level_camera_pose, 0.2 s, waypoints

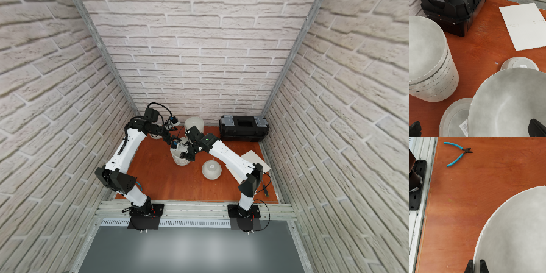R -130 604 345, -69 73 0, -2 -1 100, 5. L -165 557 476, 72 63 29, 38 -1 -92, 93. Camera 877, 1 77 64, 100 -1 0
R468651336431573500498499600005 L459639369572563529538499408093

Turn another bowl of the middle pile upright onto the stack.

R468651336431573500499499600000
